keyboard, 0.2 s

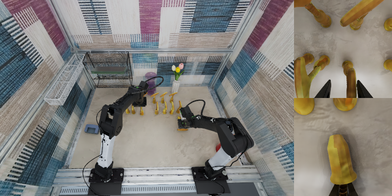R 259 869 444, -3 92 40, 100 1 6, 10. L -61 776 558, -2 96 28, 100 1 3, 38. Camera 883, -1 78 63, 100 1 0

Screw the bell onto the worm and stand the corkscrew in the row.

R> d1 r9 s17 x10 L> a1 r29 s10 x1
